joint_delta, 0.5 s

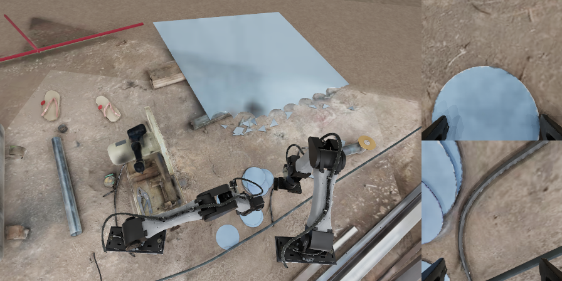R joints -5 151 63 -3 0 0, 312 -338 72, -2 0 -100, -8 -100 0, 92. L joints -67 184 124 -33 -36 -83, 269 -61 20, 52 27 -81, 30 -95 -12, 92. Camera -111 44 1224, 52 1 -85, 5 -100 2

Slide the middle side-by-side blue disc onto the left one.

R500500500500500500501 L509482418524526515501
